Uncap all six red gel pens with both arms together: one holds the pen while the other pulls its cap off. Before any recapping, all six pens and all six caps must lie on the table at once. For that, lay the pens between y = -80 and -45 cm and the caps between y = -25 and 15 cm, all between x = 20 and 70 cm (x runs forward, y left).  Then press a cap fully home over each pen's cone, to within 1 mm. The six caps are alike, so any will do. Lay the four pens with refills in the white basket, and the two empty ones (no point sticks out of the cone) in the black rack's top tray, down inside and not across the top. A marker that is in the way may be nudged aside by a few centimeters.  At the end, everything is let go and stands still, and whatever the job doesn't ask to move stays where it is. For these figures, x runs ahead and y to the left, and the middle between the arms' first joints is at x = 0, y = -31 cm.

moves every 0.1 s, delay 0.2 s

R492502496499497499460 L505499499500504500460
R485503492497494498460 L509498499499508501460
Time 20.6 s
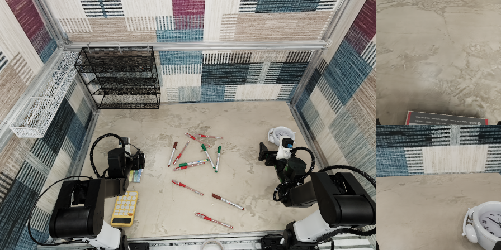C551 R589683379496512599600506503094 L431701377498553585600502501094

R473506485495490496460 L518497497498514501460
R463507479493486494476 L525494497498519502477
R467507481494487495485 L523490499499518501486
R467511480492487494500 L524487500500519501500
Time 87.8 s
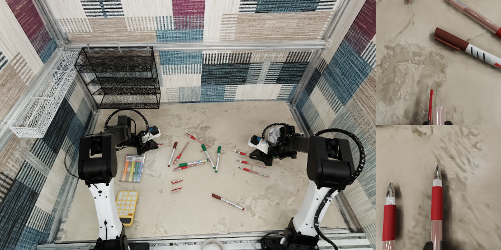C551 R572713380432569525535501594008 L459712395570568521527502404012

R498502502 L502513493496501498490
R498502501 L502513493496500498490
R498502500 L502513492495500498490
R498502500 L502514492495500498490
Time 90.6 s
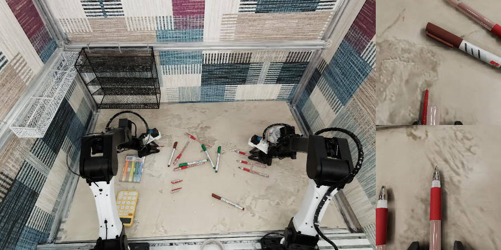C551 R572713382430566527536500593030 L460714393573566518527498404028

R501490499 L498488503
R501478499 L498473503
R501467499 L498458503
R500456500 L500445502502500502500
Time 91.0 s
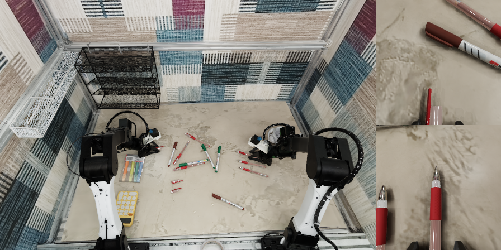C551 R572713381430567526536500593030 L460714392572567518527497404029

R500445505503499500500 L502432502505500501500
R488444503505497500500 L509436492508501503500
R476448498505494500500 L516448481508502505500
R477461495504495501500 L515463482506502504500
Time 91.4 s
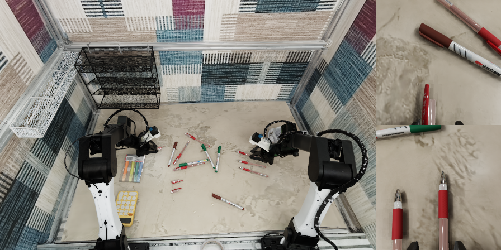C551 R572705381431568524536503593031 L459707390570570515528493404029

R470467494503494501500 L519475479504502504500
R467470494504494501500 L518481478505501504500
R471471496505495501500 L515479482506500504500
R466470494505493501500 L517475483508501504500
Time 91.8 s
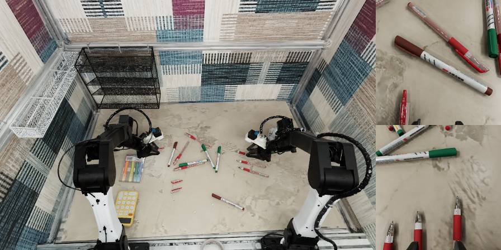C551 R564701377430569519530504595031 L463705379566575511526491404029

R469472494505494501500 L518473487510501505500
R470474494504495501500 L518476485509500504500
R473474494504495502500 L517478487509500504500
R479475497505497502500 L514478494509500503500
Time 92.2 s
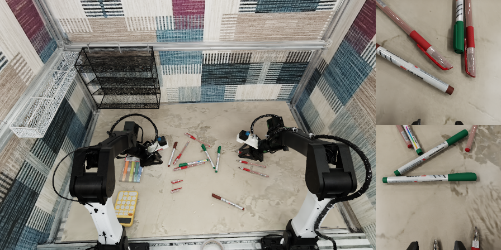C551 R553698374429569513522504598031 L468705368561579507524490403029

R483475499505497502500 L512479497509500502500
R485476500505498502500 L512478500509500501500
R486476500506498502500 L511478501509499500500
R488475502506498502500 L510477503509499499500
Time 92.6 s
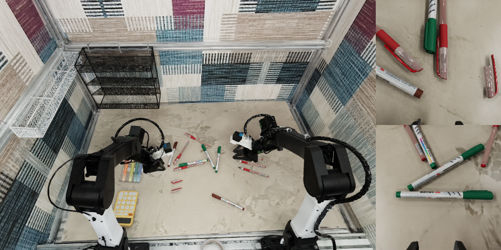C551 R548697372428569510518505598031 L470705362556582506524491403029

R489475502506498502500 L510477504510500499500
R490476502506498502500 L510477505510500498500
R489475503507498502500 L511478504509500498500
R490475503507498502500 L511478505509500498500
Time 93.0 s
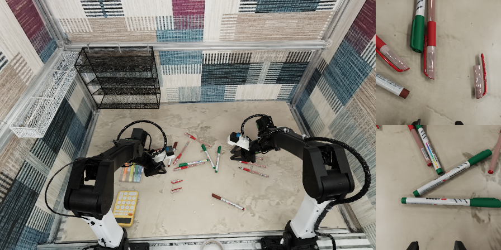C551 R546696371428569508517506598031 L471705359554584506524491403029

R492475504507499502500 L509477508509500498500
R494475505507499503500 L508477511510500497500
R495475506507500503500 L507477512510500496500
R495475505507499503500 L508477512510500496500
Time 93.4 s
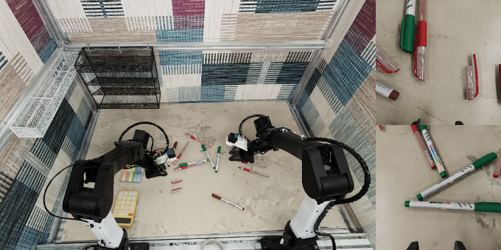C551 R544696370428569507516506599031 L472706358553585505524491403029

R495475505507499503500 L508476512510500496500
R495478505506499502500 L507478511509501496500
R496484504504499502500 L506485508506501497500
R497493502 L504493505502501498500
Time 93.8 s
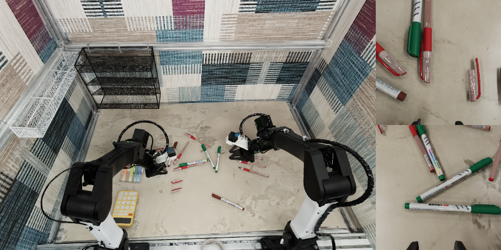C551 R544692371428569510516502599031 L473702359554584511524497403029

R499499499 L504495503
L503496503
L502498501
hold
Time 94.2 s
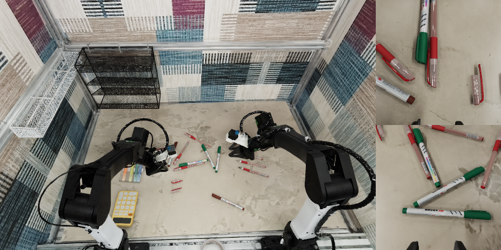C551 R543690372427568511515500599031 L474700361555583513524499403029

L500502498
L500502499
L500502499
L500502499
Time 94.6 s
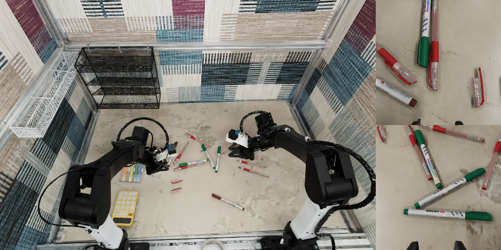C551 R543690371427567511515501599031 L474699361556582513524499403029

L500502498
L499502498
L499502499
L499502499
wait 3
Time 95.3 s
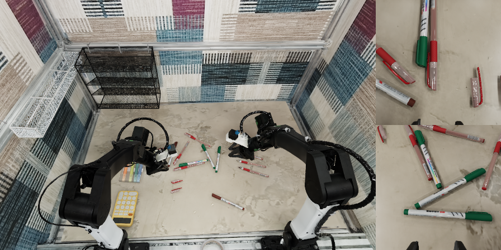C551 R543690371427567511515501599031 L474699360555582512524498403029

hold
L510511504
L518519507500499500500
L524524509
L518519509502497500500
L510518509503496501500
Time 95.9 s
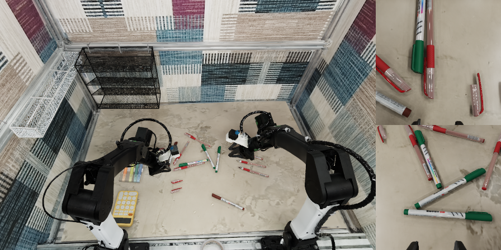C551 R543690371427567511515501599031 L479704361556582509522496402029

L505518508503496501500
L504520507502497502500
L503519505501497502500
L502515504501497502500
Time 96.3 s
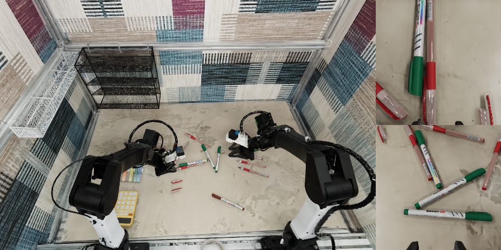C551 R543690371427567511515501599031 L483708363557581511523497403029

L500513503502497502500
L498513502502498502500
L497514501501498502500
L497515500
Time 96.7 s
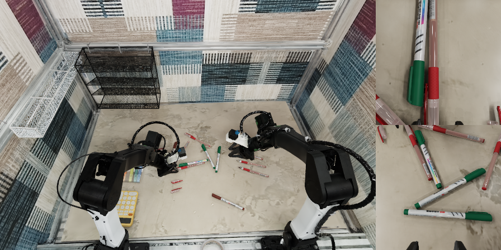C551 R543690371427567511515501599031 L484711364557581512523497403029

L497514500
L497511500501498502500
L497508500
L497506500
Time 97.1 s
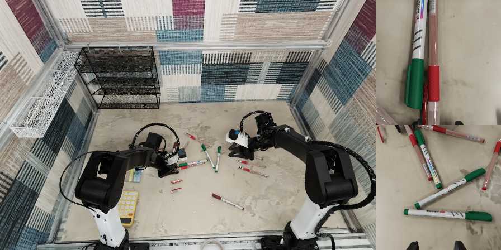C551 R543690371427567511515501599031 L484714364557581511524497403029

L497506499
L496506499
L496506499
L497505499
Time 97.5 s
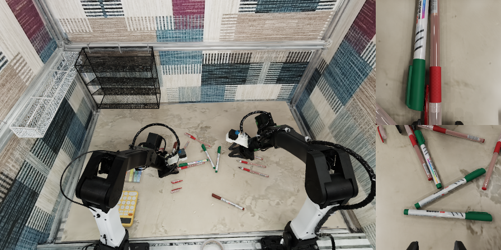C551 R543690371427567511515501599031 L484714364557581512524498403029

L498502500
L498502500
L498502499
L498502498
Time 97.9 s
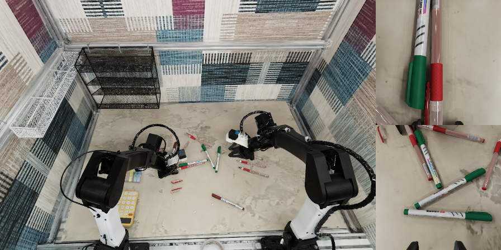C551 R543690371427567511515501599031 L484715364556582513525499403029

L499502498
L498502498499500501495
L498502498499500501495
L499502497499500501495
L499502496498500501495
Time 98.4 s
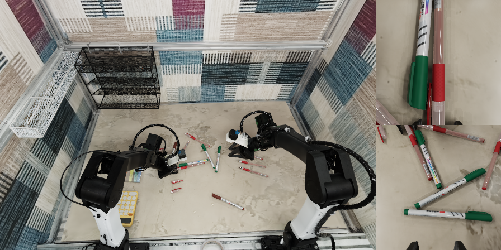C551 R543690371427567511515501599031 L484715365556582514525500403024

L499502496498500501495
L499502496498500501495
L499502496498500501495
L499502496498500501495
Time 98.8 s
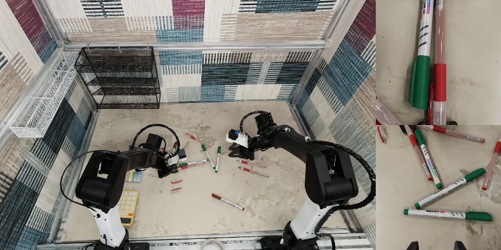C551 R543690371427567511515501599031 L484715365556582515525500403018

L499502496498500501495
L499501497498500500495
L500501497499500500495
L499501497499500500495
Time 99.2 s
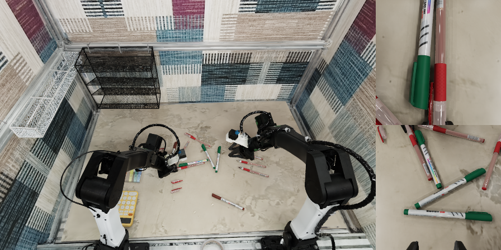C551 R543690371427567511515501599031 L484715365556582515525500403013

L499501497499500500495
L500501497499500500508
L500501497
L500501497
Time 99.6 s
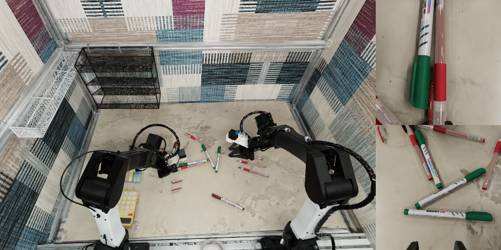C551 R543690371427567511515501599031 L484715365556582515525500403013

L499501497
L500501497
L500501497
L500501497
L500501497
L500500497499501500490
L500498497
R494500495500499500500 L500498497
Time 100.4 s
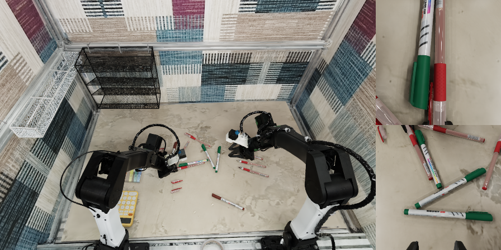C551 R543690371427567511515501599031 L484715365556582515526500403013

R488500489500497500500 L500498497
R482499485500495500500 L500494498
R479495484501495500500 L500491498
R479492486503495500500 L500484499
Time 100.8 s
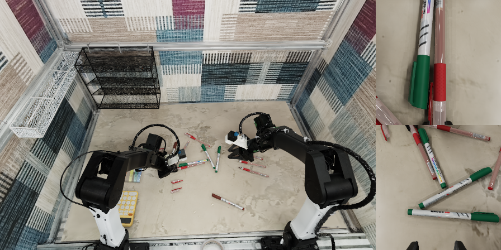C551 R541692368427568507512503599031 L483715364555582514525499403013

R481491486503496501500 L500478503
R481488487504496501500 L501464507503500500490
R481486487505496501500 L502451512505500499490
R486486493505498501500 L504454516507500498490
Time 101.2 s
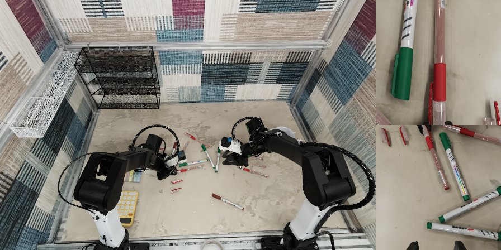C551 R534693362426568501506505600031 L482713360554584508525493404013

R488487493505498500500 L515457512509506496490
R489488494504499500500 L522465505508510496490
R488489493504498500500 L526469501507512496490
R489489494504499500500 L526471504509512495490
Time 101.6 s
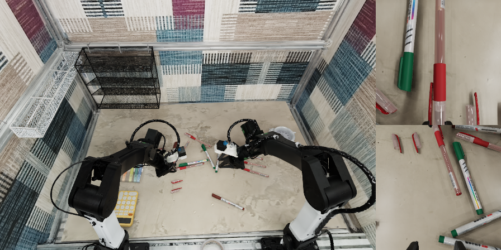C551 R530693359426567498502504600031 L484705358553585505523492403013

R491489496504499500500 L524473507510511494490
R493489498504500500500 L522475509510510493490
R494488499505500501500 L521476511510508493490
R495488499505500501500 L520476513510507492490
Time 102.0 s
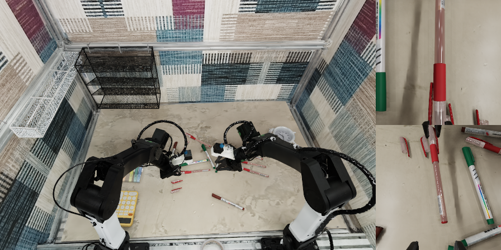C551 R527693356427568496499505600031 L489704354552586498513490401013

R495488499505500501500 L520477513510507492490
R495488500504500501500 L520477513509507492490
R495488500504500501500 L521477514509507491490
R495489500504500500500 L520478514509506491490
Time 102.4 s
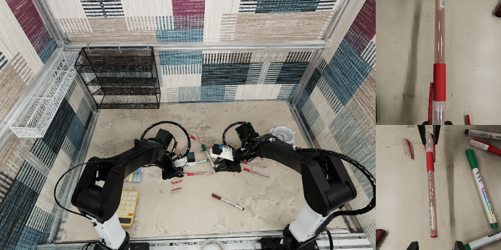C551 R526693355426568496498504600031 L492703352552586496508491401013

R496489500504500500500 L517480515509505491490
R497488501505500501500 L514482515508504492490
R498488502504501501500 L513482516508503492490
R498488502504501501500 L513482516508503492490
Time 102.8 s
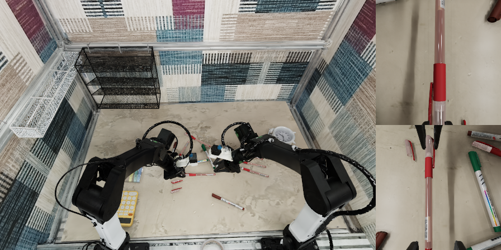C551 R526693354427568495497505600031 L493702352552585495505492400013

R498488503504501501500 L513482517508503492490
R498490502504501501500 L514482517508503492490
R499494502 L512484516507502493490
R500498501 L508489512506501495490
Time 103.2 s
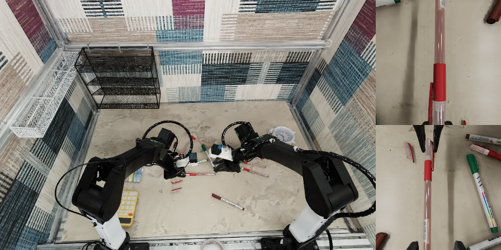C551 R525690354426567497498502600031 L494700353554584496503493400013

L504495506503501497490
L502498503
L500499502
hold
